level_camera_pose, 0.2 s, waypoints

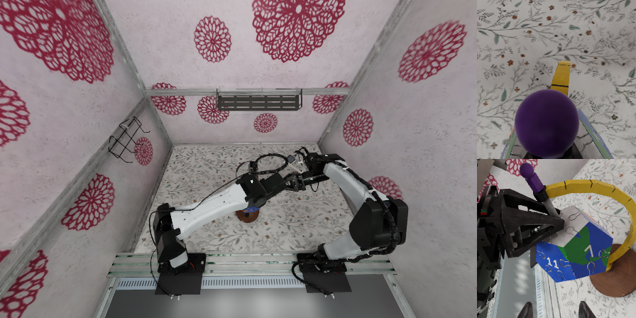R 178 555 311, -94 31 -13, 15 73 66, 36. L 50 573 317, -6 77 64, 100 6 2, 23. Camera 799, 0 77 64, 100 0 0
R544639328406531487515573566036 L512643329494577564600506502023

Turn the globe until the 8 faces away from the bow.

R544639328406531487515574566036 L513643330515577562598496482000
